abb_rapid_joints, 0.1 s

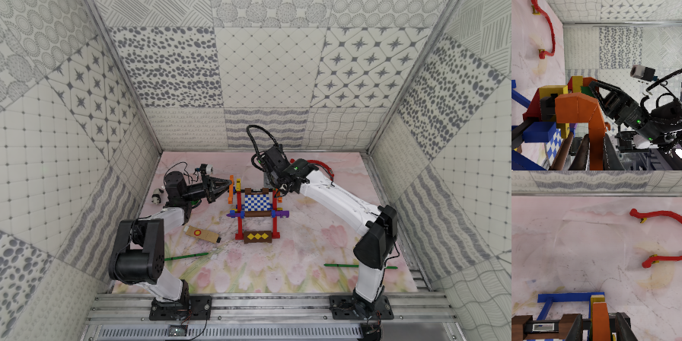R joints 45 108 108 -56 26 35, 388 -23 227, 65 3 -76, 3 -100 -1, 30. L joints 1 92 42 47 73 -87, 356 153 227, 30 -95 0, -1 0 100, 13. Camera -118 57 881, 64 -1 -77, 0 -100 0
T_ROB_R: MoveAbsJ [45.4,108.1,107.8,-56.3,26.4,35.3], vmax, fine, tool0;
T_ROB_R: g_MoveTo 30.2;
T_ROB_L: MoveAbsJ [0.5,91.9,42.4,47.3,73.2,-87.0], vmax, fine, tool0;
T_ROB_L: g_MoveTo 12.8;

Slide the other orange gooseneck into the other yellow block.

T_ROB_R: MoveAbsJ [44.6,109.2,107.8,-55.4,25.7,34.4], vmax, fine, tool0;
T_ROB_R: g_MoveTo 29.5;
T_ROB_L: MoveAbsJ [0.5,91.9,42.4,47.2,73.2,-86.9], vmax, fine, tool0;
T_ROB_L: g_MoveTo 0.0;
